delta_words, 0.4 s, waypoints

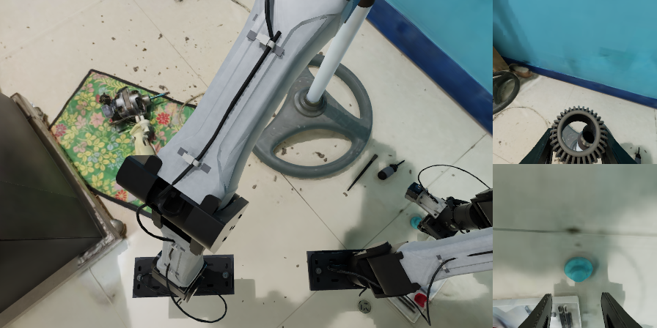R 507 805 59, 0 100 -1, 74 0 67, 48. L 181 277 394, 44 47 76, 86 1 -51, 45. Camera 859, 2 96 26, 100 -2 0

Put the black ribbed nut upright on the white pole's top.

R right 0 tipaway 0 open 1 L right 23 up 9 near 4 tipaway 2 cw 4 tipright 1 close 15
